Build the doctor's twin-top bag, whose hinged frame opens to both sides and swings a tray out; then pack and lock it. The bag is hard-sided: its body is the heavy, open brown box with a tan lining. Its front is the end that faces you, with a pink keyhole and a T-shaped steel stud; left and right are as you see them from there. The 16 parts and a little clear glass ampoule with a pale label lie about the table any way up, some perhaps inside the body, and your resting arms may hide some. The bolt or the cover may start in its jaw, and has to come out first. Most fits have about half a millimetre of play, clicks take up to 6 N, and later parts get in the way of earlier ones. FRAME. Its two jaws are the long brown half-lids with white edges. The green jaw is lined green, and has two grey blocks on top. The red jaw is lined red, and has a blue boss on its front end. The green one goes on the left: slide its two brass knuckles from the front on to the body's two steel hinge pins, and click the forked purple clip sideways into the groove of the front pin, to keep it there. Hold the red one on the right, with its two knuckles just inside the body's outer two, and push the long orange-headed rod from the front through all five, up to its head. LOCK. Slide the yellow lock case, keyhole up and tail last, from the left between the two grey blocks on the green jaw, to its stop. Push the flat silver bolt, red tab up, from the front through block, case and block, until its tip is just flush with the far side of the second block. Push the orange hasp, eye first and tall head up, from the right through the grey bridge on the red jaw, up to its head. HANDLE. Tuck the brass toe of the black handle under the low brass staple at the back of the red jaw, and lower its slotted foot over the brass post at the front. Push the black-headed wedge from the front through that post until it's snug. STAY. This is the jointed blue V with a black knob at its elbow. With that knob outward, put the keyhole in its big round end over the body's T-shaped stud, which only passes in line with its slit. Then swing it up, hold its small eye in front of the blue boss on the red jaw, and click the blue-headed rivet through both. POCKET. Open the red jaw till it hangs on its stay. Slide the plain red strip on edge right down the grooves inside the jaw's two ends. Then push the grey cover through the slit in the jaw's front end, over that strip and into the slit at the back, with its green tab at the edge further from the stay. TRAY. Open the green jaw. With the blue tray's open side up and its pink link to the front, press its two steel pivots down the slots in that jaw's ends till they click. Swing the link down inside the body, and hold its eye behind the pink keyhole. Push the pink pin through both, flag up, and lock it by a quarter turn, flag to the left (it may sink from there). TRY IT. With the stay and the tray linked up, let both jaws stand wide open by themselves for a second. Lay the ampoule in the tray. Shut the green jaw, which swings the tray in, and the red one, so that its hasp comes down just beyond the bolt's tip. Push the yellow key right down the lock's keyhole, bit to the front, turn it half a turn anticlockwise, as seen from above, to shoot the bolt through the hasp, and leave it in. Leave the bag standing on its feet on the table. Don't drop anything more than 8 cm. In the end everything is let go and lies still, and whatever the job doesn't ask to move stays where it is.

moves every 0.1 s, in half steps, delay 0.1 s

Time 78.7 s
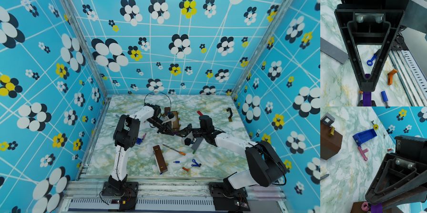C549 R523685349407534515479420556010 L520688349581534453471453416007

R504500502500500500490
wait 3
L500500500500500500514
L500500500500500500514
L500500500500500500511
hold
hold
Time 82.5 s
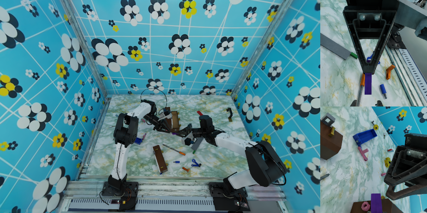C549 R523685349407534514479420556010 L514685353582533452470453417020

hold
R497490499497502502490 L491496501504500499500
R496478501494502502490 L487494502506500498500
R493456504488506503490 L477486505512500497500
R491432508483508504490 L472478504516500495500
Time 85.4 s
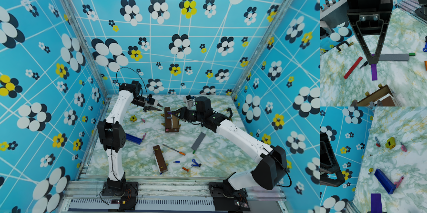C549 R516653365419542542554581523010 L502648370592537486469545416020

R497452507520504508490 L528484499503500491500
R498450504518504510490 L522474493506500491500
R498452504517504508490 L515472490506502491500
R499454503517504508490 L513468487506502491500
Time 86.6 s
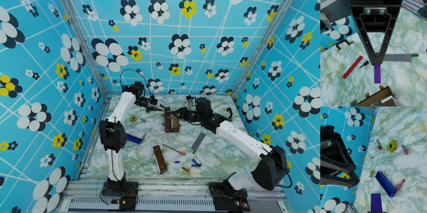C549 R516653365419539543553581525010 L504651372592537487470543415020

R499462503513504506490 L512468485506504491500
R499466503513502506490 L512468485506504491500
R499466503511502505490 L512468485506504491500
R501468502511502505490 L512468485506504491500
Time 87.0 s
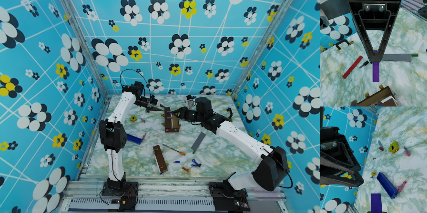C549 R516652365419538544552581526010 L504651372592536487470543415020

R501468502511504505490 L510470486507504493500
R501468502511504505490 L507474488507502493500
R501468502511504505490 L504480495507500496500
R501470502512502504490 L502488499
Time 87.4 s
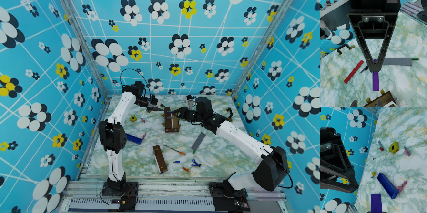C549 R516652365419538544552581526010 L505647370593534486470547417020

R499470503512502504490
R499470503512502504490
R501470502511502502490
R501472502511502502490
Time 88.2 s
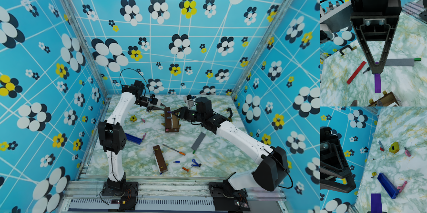C549 R516651365419538544552581526010 L506647370593534487471547417020

R501466502512504504490
R501460502515502505490
R501464502513502506490
R501466502512502504490
R502472503509502503490
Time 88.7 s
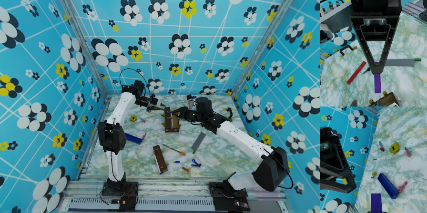C549 R516651365419537544552581526010 L506647370593534487471547417020

R504474507509504503490
R504474507509504503490
R504474507509504503490
R504474507509504503490
R504474507509504503490
R503474505509504503490
R502476503508502502490
R501482502506502501490
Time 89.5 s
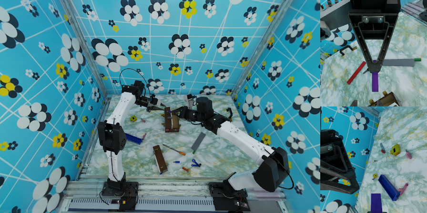C549 R516650365419536546551581528010 L506647370593534487471547417020

R501490502
R501490502
R501490502
R498490501
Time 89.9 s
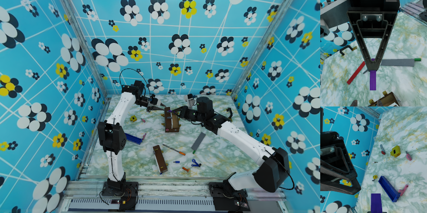C549 R516649365419536547552581528010 L506647370593534487471547417020

R498490501
R500490500
R500490500
R498490501
R498490501
R500490500
R498488501
R498488501
R500490500
R500490500
R498488501
R498490501
R498488501
R500490500
R497488499
R495490496504498502490
R495490496
R496490498
R496492498
R496492498
R496494498
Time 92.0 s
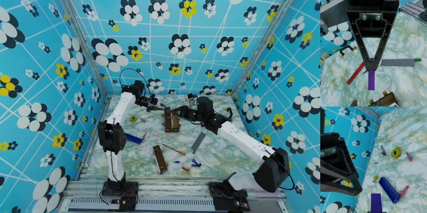C549 R516648365419534547551581529010 L506647370593534487471547417020

R496494498
R496494498
R498494497
R496494498
R498494497
R498494497
R498494497
R496494498
R496496498
R496496498
R498496497
R498496497
R498496497
R497496499
R497498499
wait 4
L508504497497502502500
L516508495494502506500
L524510494494502509500
L526514500495500511500
L522516505495498511500
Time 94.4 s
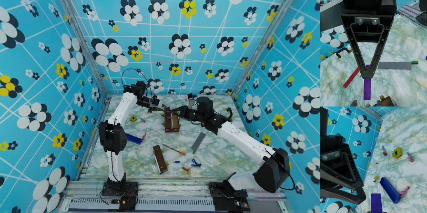C549 R516648365419534547551581529010 L509647368593534483468545416020

L518516510498498511500
L512514514499496510500
L513516516500496507500
L514516517502496506500
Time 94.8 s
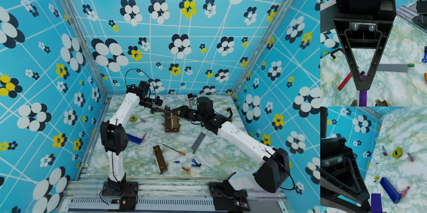C549 R516648365419534547551581529010 L512648366591536481466542416020

L515518516502496506500
L513520513502496506500
L507518514502496506500
L503514515502496506500
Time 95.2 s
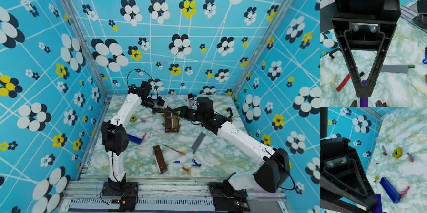C549 R516648365419534547551581529010 L514649366591536481466541415020

L500508514503496505500
L500508514503496505500
L500508514503496505500
L500508514503496505500
L499508513503496505500
L499508513503496505500
L499506513505496504500
L499506513503496505500
L499508513502496503500
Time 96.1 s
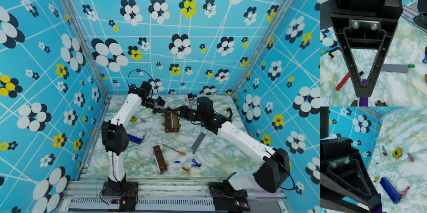C549 R516648365419534547551581529010 L514650367591537481466541415020

L499508513
L499508513
L499506510
L499506510
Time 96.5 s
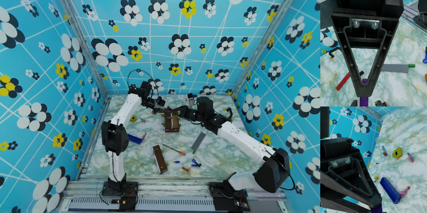C549 R516648365419534547551581529010 L514650367591537482466541415020

L498506511
L499506510503498505500
L499506510
L498506511505498504500
L499506513505498504500
L499506513505498504500
L499506513505498504500
L499506513505498504500
L499506513505498504500
L499506513505498504500
L499504510
L499506510
L500508507
L498508508
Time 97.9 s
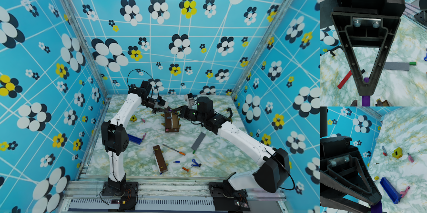C549 R516648365419534547551581529010 L514649367591538483466542416020

L497506509500496500500
L497506509
L498508508
L498506504
L498506504
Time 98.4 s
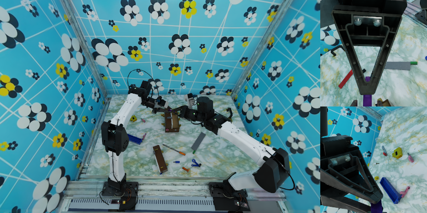C549 R516648365419534547551581529010 L514650368591538483467543416020

L497506502
L497506502
L497506502
L497506502
L497506502
L497506502
L497506502
L497504502
L497504502
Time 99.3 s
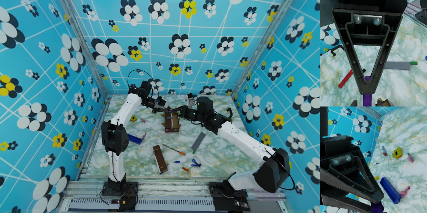C549 R516648365419534547551581529011 L514650368591538483467542416020

L497504502
L497504502
L497502502
L497504502
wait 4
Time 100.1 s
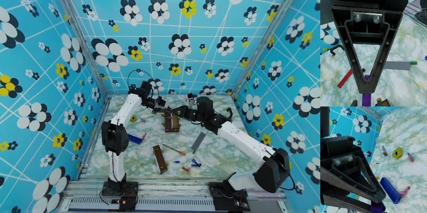C549 R516648365419534547551581529011 L514651368591538483467542415020

hold
hold
L498496501
L498496501500500500480
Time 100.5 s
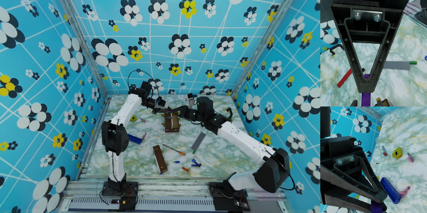C549 R516648365419534547551581529011 L514651368591538483467541415020

L498496501500500500480
L498496501500500500493
L498496501500500500493
L498496501500500500493
L498496501
L498496501
L498496501
L498496501
L498496501
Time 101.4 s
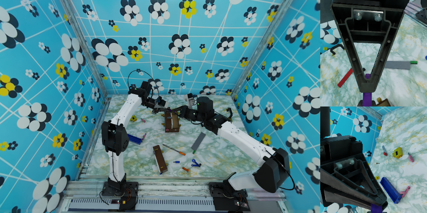C549 R516647365418534547550581529011 L514651368591539484467542415008

hold
R502504499
R501506497
R501506497
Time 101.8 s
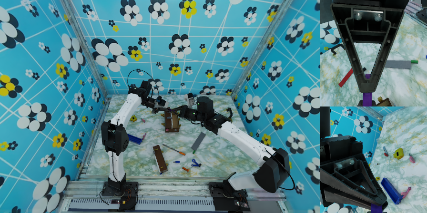C549 R516647365418533547550581530011 L514650368591539484467542416008

R502506499
R501506497
R501506497
R501506497
R502506499
R502506499
R502506499
R502506499
R502506499
R502506499
R502506499
R502504499
R502504499
R502504499
R502504499
R502504499
R504504499499500498514
R507504503499500498514
R507504503499502498512
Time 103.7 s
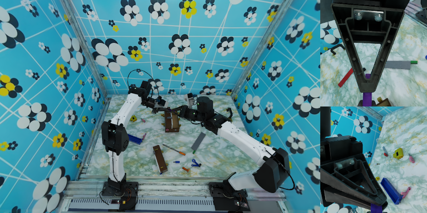C549 R516647365418534547551581530017 L514650368591538483467541415008

hold
R506496498 L503500501507502500493
R512492497 L503500501507502500493
R519488492 L503500501507502500493
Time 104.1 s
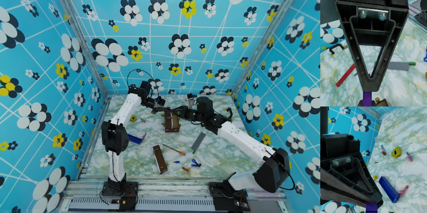C549 R516648365419535547552580530023 L513650368591538483468539414008

R524484489 L503500501507502500493
R529482486 L503500501507502500493
R528484484 L503500501507502500493
R525488484
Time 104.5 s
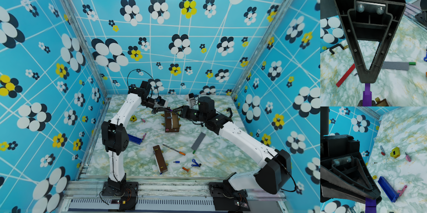C549 R518647365419535548552580530023 L513650368591538483467539414008

R521492481
R521494481
R517492482
R513494484
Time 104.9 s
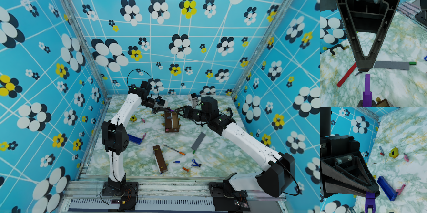C549 R521646364420535548553580529023 L513650368591538483467540415008

R508494487
R507496488
R507496488
R505496489
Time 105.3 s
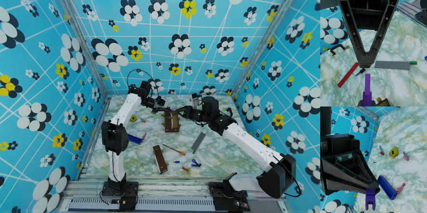C549 R521646363420536548553580529023 L513650368591538483467541415007

R505494489
R505494489
R505494489
R506494491
R505494489
R506494491
R504494492
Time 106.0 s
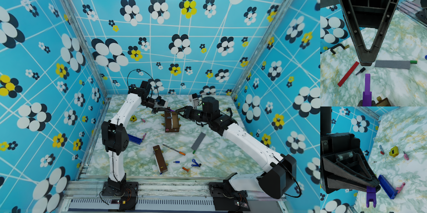C549 R521646363420535548553580529023 L513650369591539484467541415007

R506496494
R504494495
R504494495
R504496495
R504494495
R504496495
R504496495
R504494495
R504494495
R504494495
R504494495
R504496495
R504496495
R502496496
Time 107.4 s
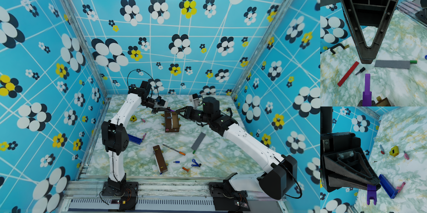C549 R522646362419535547552580530023 L513651369591539484467541415007

R502496499
R500496500
hold
R496500493503500498500 L497502502498498501494
R490502488508500495500 L496504505497496502494
R486512485519500485500 L491510508494494506494
R481518486526502478500 L490514511494492509494
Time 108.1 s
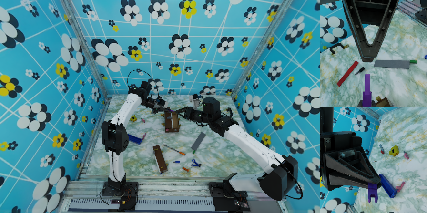C549 R522646361419536547553579531023 L513651369591539484467540415007

R477534491542504463500 L482528517489486512494
R474546500555508449500 L475542524485482517494
R476560506566508437500 L468552528483478518494
R481564515573510428500 L465550530486476519494
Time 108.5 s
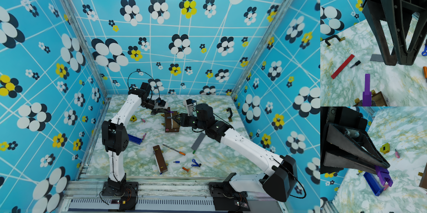C549 R516653356425542551565562545023 L512656370589544485469534411007

R487570523575510422500 L464556529484476520494
R490578528575510417500 L463554527486476519494
R495582529570510413500 L462552525489476519494
R500580529569508412500 L459556522489476519494
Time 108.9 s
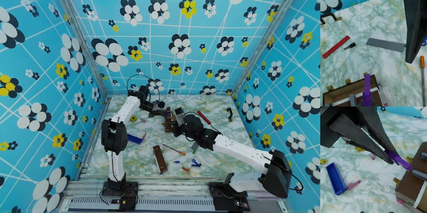C549 R512666355440548565578516560023 L507666372585551489475522406007

R503574527566506411500 L459556522489474519494
R508572523565506410500 L458558520490474518494
R514570525561506407500 L458560520490474518494
R517568522558506407500 L457562519492474517494
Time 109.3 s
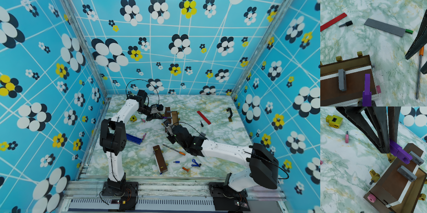C549 R511681356460549578572463559023 L501677373581559493483511402007

R521566525556506406500 L457564519492474517494
R524566522553506406500 L457564519492474517494
R526554521545508415500 L460564519494476516494
R525544520538508427500 L462566518494476513494
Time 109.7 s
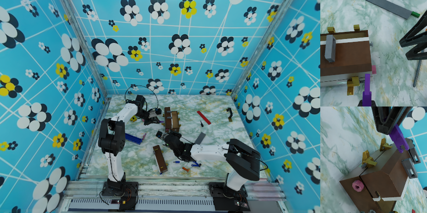C549 R513695358481543588541422547023 L496690373575566496493502400007

R523526521530510444500 L468566516498480511494
R523520521525510455500 L475566516500484507494
R519516518520508465500 L492552520503490505494
R517516515516508473500 L503544519504494502494
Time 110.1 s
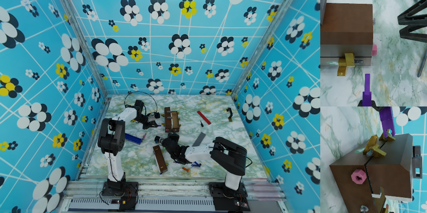C549 R516700361493535593516408536023 L492700372572570499501498400007

R515516512511508481500 L510536519
R514516510509508485500 L513536513
R512512507508506490500 L511532510
R512510507506506494500 L509526506
